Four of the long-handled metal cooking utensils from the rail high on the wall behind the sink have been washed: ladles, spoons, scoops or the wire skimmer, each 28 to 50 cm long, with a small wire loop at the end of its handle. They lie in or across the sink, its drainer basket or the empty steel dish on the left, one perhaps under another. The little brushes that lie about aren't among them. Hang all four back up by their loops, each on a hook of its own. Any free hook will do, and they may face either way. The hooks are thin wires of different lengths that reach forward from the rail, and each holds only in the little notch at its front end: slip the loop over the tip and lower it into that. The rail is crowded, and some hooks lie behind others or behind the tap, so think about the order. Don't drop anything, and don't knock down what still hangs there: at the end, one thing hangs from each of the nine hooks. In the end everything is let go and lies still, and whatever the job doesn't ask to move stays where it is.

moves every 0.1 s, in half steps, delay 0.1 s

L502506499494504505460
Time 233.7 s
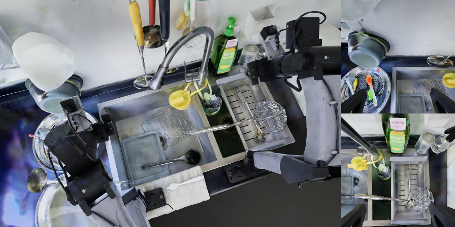C571 R577651341490588545596497527092 L444647300474551582595500530092

L506512495490508507460
L510526488480518519471
L515538484469528526491
L519550478461538534495
L522560475452546536500
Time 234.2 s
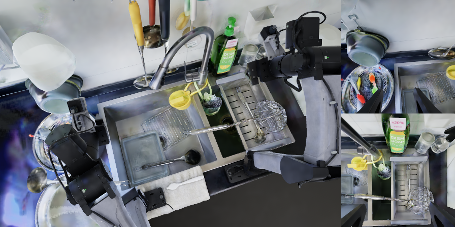C571 R577651341490588545596497527092 L446652299477558578597512520045

L524562469449554537500
L527562466448558537500
L526556462450562535500
L526552462451564533500
L523550459450566529500
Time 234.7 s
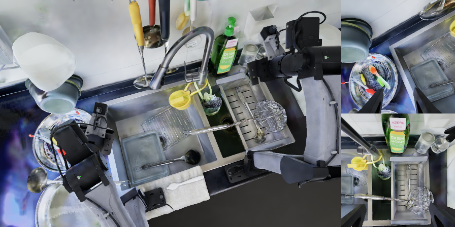C571 R577651341490588545596497527092 L449667293487578561593530481045

L523548457450566527500
L522548454448566522500
L521548450447568518500
L518548447446566513500
L516546444445566511500
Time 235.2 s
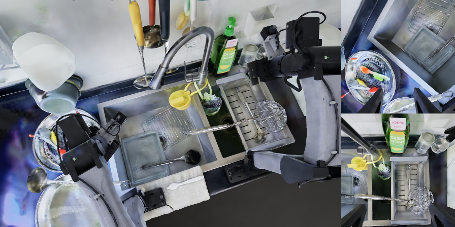C571 R577651341490588545596497527092 L451678287496593537574528439045

L517544442441566508500
L514542437440566505500
L511540434439564501500
L508536431438562498500
L509536428435560495500
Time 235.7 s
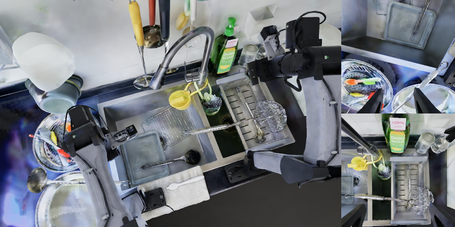C571 R577651341490588545596497527092 L451688280500600505544505410045

L508534423431560494500
L507530421429556492500
L508528417428554491500
L508520417430546490500
L507512419434540489500
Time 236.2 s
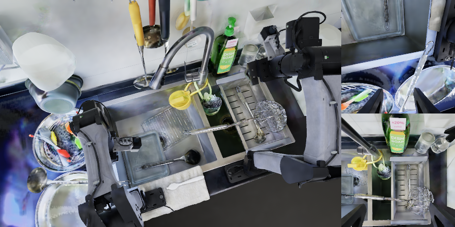C571 R577651341490588545596497527092 L450695274496596472514473405045

L507500427445532490500
L510494432453526490500
L511486441461518491500
L512484445467512492500
L513482450469508491500
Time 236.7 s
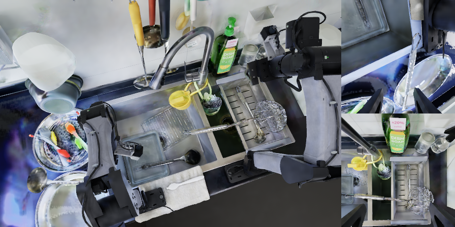C571 R577651341490588545596497527092 L449698270492591460502460408045

L515482450471506492500
L515484450472506490500
L514484452472506490500
L513484456474504490500
L513484462479502494500
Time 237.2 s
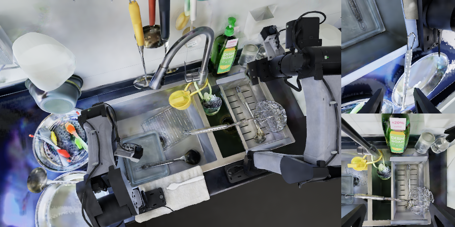C571 R577651341490588545596497527092 L450697268493589455500455411045

L511486470485502496500
L509488478488500497500
L506488481490500497500
L505490483492498498500
L504490485492498498500
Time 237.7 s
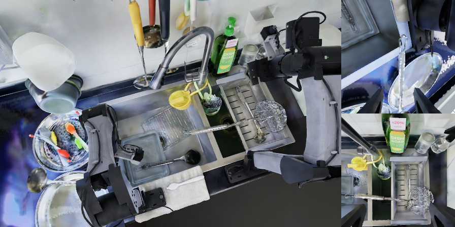C571 R577651341490588545596497527092 L450697266493587452498451413045

L506490485492498498500
L506490485492498498500
L506490485492498498500
L504490485492498498500
L506490485492498498500
L506490485492500498500
L506490485492500498500
L504490485492498498500
L504502478493498496500
L502514473495498496500
L501538461
L495560459501500498500
L489572468510502501500
L480580490521504506500
L471582514530504511500
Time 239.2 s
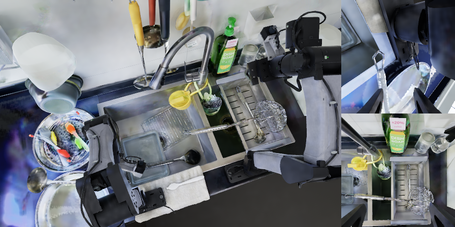C571 R577651341490589545596497527092 L453703251500579438497438421045

L467582528534504512500
L467572536536504513500
L468564539533506514500
L468552547533506514500
L468544551533506514500
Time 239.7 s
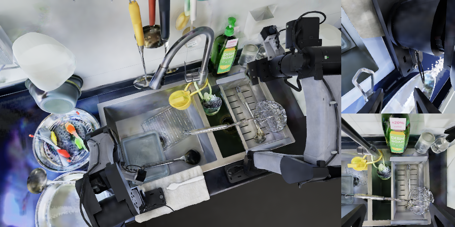C571 R577651341490589545596497527092 L453710247500579439496439421045

L468538551532504513500
L471536550532504513500
L471534548530502513500
L474534547530502513500
L474532547528502512500
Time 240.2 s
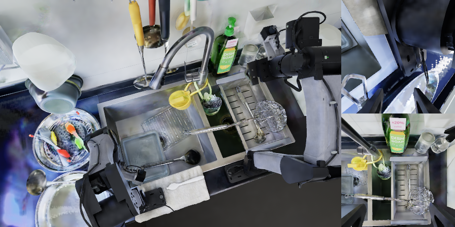C571 R577651341490589545596497527092 L452711248499581441497441419045

L477528543526502512500
L481524538522502509460
L485520531519502508460
L489514524513500506475
L494508515507500504500
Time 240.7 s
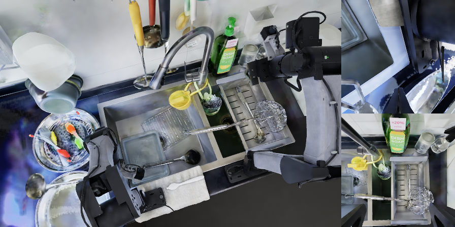C571 R577651341490589545596497527092 L450715252495586449497449414000

L495504509
hold
hold
hold
hold
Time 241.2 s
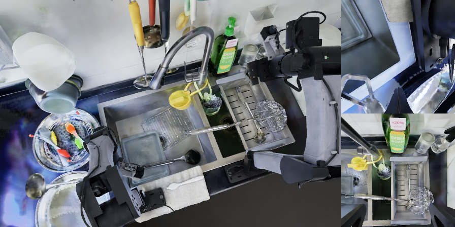C571 R577651341490589545596497527092 L449715254494587451498451413000

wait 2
L502482509
L503464518
L504444530
L509430532
L508432529504484495540
L507436527511472491540
L502454521520462487531
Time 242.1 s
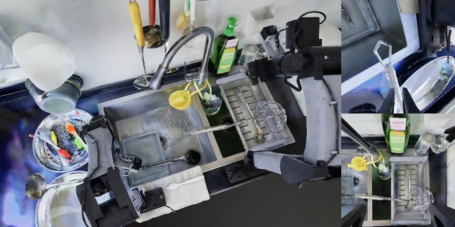C571 R577651341490589545596497527092 L447706263492590457501457410038

L500470521527458487506
L507494506520468487500
L514508502513482491500
L516530496510490495500
L515550490507494496500
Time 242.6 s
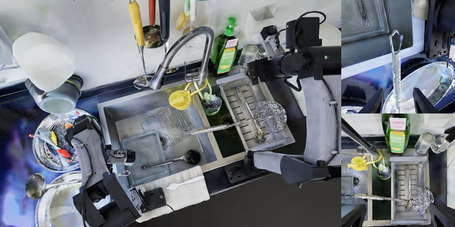C571 R577651341490589545596497527092 L446705263502593464513464408043

L512558489509494496500
L506558495511494499500
L501548504513496500500
L500538508513498500500
L500524513511498499500
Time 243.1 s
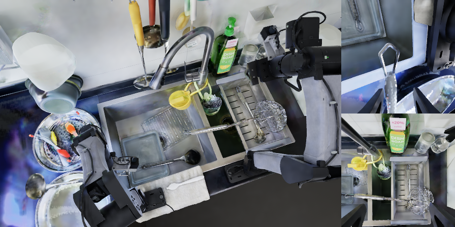C571 R577651341490589545596497527092 L447714259504593464516464408043

L501516511509498498500
L503510511507500498500
L506508508506500495500
L507508506506500495500
L507508504506500495500
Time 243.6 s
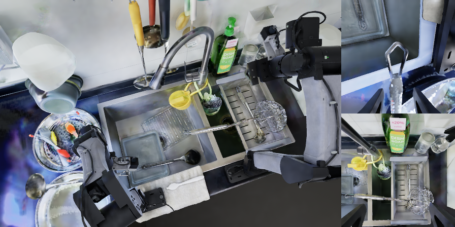C571 R577651341490589545596497527092 L447715260503594466516466407043

L507506504505500497460
L505504504503498497460
L501500504502498499476
L501500502502500499484
L501500502502500499484
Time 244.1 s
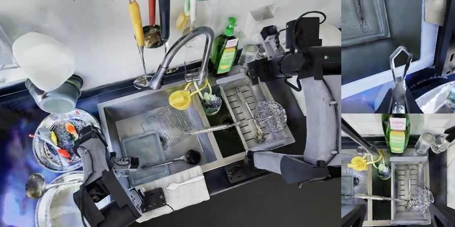C571 R577651341490589545596497527092 L447716260504594467516467407016

L501500502501500498484
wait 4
R493506496499492498460 L502482501
R486512492497486497460 L500464500
R470528483494468492478 L505430506504498499490
R456542473491454489500 L508398509507498498490
R444554463489438486500 L522368523521492498490
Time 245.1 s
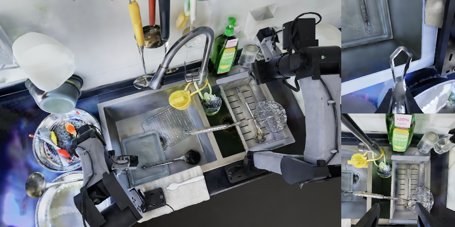C571 R573655340488591540593496537053 L447710263506596473516473405016

R437554459491430487500 L540354535533486495490
R432554453491422489500 L557356546543478490490
R428552454492420491500 L568364553548472485490
R429554452492418493500 L570374558552466480490
R429558452491418495500 L567378561557462477490
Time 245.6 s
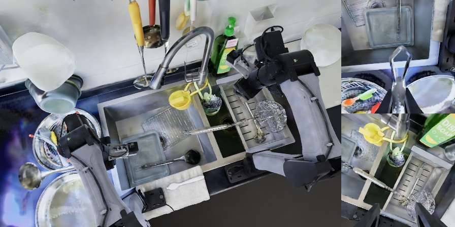C571 R561669331484596523567493574053 L455685276512599508525505403016

R429560450488418499500 L562374566559458476490
R429564450485418500500 L556370571560456474490
R430570448482418499500 L550362573561456470490
R428578446478418498500 L542358577564454467490
R431586444477422500500 L535348581565454463490
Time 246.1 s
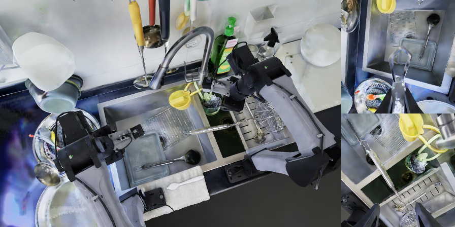C571 R549682322483598504522499597053 L466664286521587545549531418016

R434592441477426501500 L527336585569454462490
R444594448480440503500 L519324585571454458490
R452592457484454504500 L516316582570456454490
R465574471490472507500 L510306578569458449490
R473558479493486508500 L509298576570462446490
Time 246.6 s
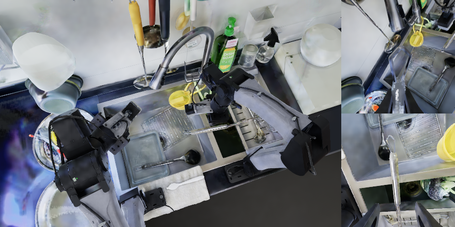C571 R539700314488599489487509599052 L471641298524561575576536446016

R481534486495494509500 L504292570569464441490
R485518487494496507500 L504286566568468439490
R487508486492496506500 L501278567567474434490
R491506483490496505500 L498274572568478432490
R494506479491496504500 L494294590562484437490
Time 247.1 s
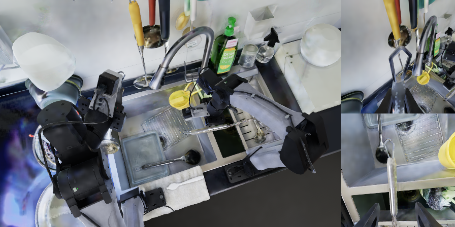C571 R538704315486599492486506599052 L473613309524528593594515471016

R494506477489496503500 L491314604556488444490
R495506480491496502500 L485352608547490460490
R498504485491498502500 L481378601541488474490
R501502488 L484400575535488487490
R502500492 L491398552537488496490
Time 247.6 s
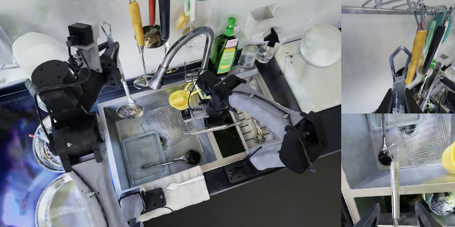C571 R536704313484598488484510598052 L471603331528515595596492473016

R506500495 L493400525537488501490
R506500495 L493408510535488502490
R506500495 L493414502531490501490
R506500495 L494418500531490501490
R505500497 L494418500529490500490
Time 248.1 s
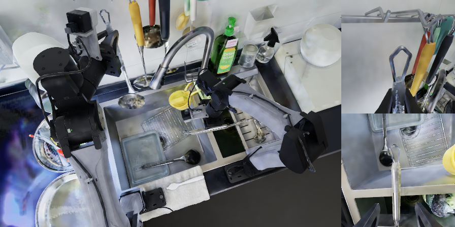C571 R536704312483598487483510598052 L471601334527512595596493473016

R505500497 L494420500529490500490
R504500499 L496426501527492502490
L496442501524494503490
L495462503518496503490
L497476503512498501490
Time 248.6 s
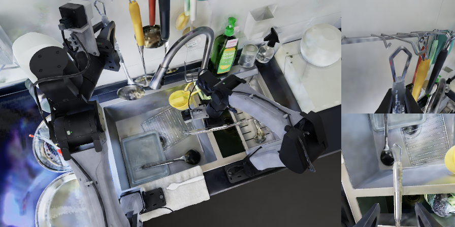C571 R537704312484598486484511598052 L471592334523502597597495477016

L499486502508500502490
L501496502
hold
L501506502
L499508502
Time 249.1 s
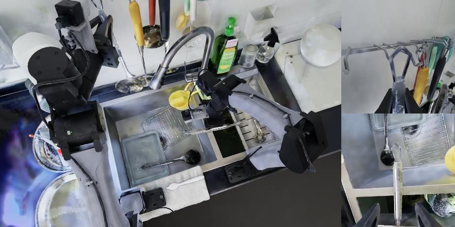C571 R537704312484598486484511598052 L470590334523498597597497477016

L499510502
L499508502
L499508502
L500508500
L500508500
L500506500
R498512499 L499508510
R497526497 L499508518
R493550494502500499500 L497508526
R486568498 L498502529
R476574503510500503500 L501492517
R471572512511502505500 L505478504506500502490
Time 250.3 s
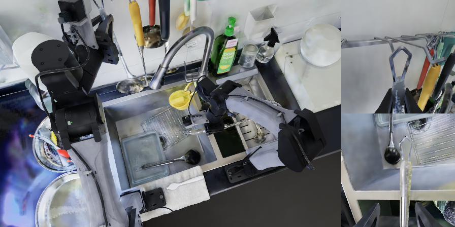C571 R539714307489597481482517597052 L469595340523503597597494477016

R469560520515504506500 L506470493508500502490
R469552522514504508500 L504470493508500502490
R470538523514504508500 L502472492508498502490
R475532522513504506500 L502474492508498502490
R478520519511504505500 L502478499506498502490
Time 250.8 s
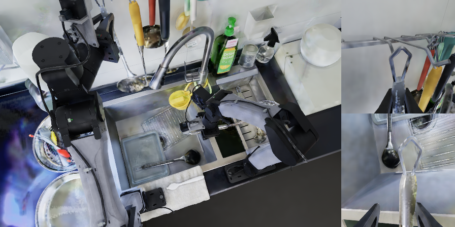C571 R536724306488598482482516597052 L470593340524501597597495476016

R480510519511504505500 L501484504
R484504518511504505500 L497490510
R487502517509504505500 L496500513
R489502516508502502500 L496502513
R489502516508502502500 L498498514
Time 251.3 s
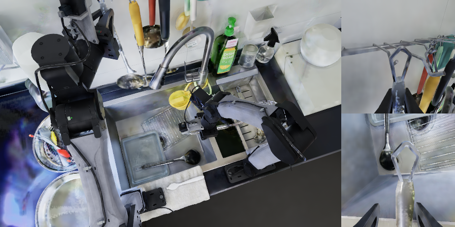C571 R535726307486598484483514598052 L470592341523501597597495477016

R490502514508502502500 L496498513
R493502510506502502500 L496500515
R496500507504502501460 L496504515
R501500504502500499460 L495506517
R502500501501500498466 L496516513
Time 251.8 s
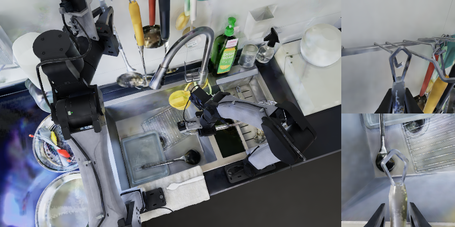C571 R534726308485598487484511598022 L469592343523500597597495477016

R502500501501500498479 L498526508
R502500501500500500479 L496528505
R502500501500500500479 L498522499
L501518496
L502518494
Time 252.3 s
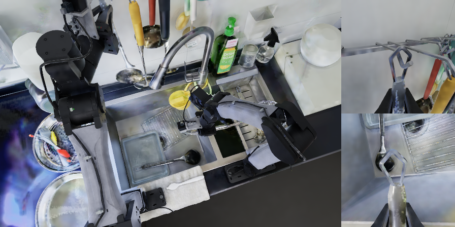C571 R534726308485598487484511598022 L469593345522498597597497478016

L502518494
L502518494
L502518494
L501516496
L501512498
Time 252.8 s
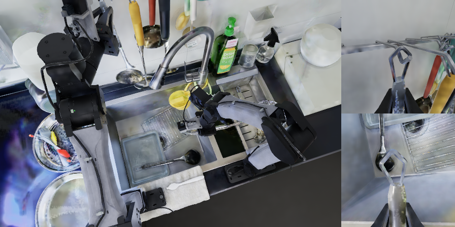C571 R534726308485598487484511598022 L469594345522498598597497478016

L500510500
L500510500
L502510501
L502510501
L502508501
L501508502
L501508502
L502508501
L502508501
L501508502
L502508501
L502508501
L501508502498502499520
L499506502498502499520
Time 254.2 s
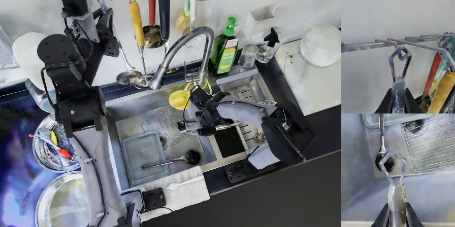C571 R534726308485598487484511598022 L469595344523499597597496477017

L499506502500500500517
L498492501
L496486501506496502500
L494480500508496502500
L494480500508496502500
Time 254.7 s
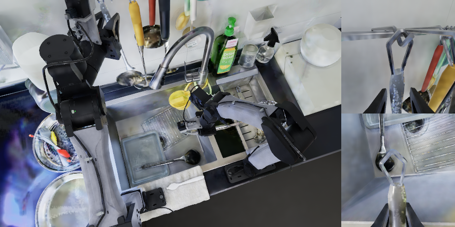C571 R534726308485598487484511598022 L469598345524502597597494476034

L496480499508496502500
L492482483508498502500
L487482465508498502500
L487488430504498499500
L487494396503498497500
L508530386489494482500
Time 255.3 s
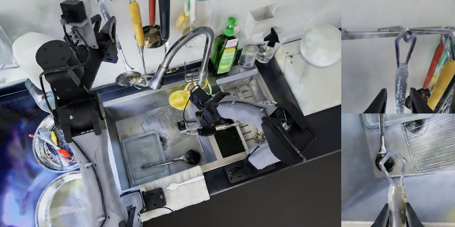C571 R534726308485598487484511598022 L466597338521501598598495479034

L531570393473490465500
R501482498 L533620422454484449513
R502466499499500498490 L520656452443476439513
R498434499502500501490 L500678471437468438507
R495402503505500504490 L493686475435462437500
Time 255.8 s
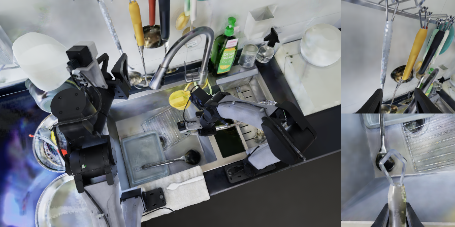C571 R534725308486598486484512598022 L473612321516514598595471489047

R473360513521502514490 L490682470436456440500
R458338515531504524490 L490674464440454443500
R448332514541508531490 L489672459440450447500
R443334517546514536490 L488676457439448451500
R443340523551520540490 L491678454441446453500
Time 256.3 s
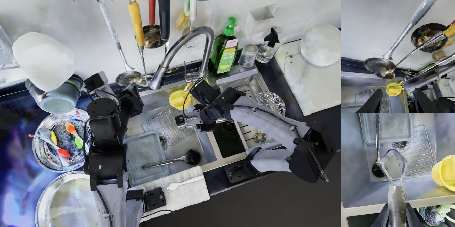C571 R525698310468595505483489598022 L474645317504546589580445525047

R439340530554526545490 L491678452440444457500
R436334540556530552490 L493676446440442462500
R427322550558534559490 L495676444439442466500
R423306557559536567490 L497684441436440469500
R423294557560538574490 L498688435434440470500
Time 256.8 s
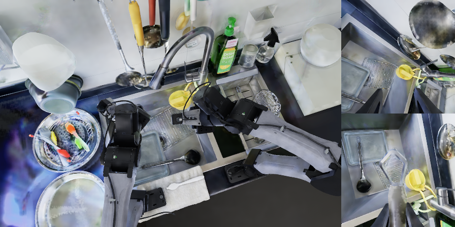C571 R516676311450580533498461592022 L475676311495574567554446564047

R428282554558540580490 L502682428433438474500
R435270552554542585490 L506676423433438478500
R440260547551544590490 L510672417433438480500
R448252543548546593490 L510670409434438485500
R458248538544546598490 L512664408436438485500
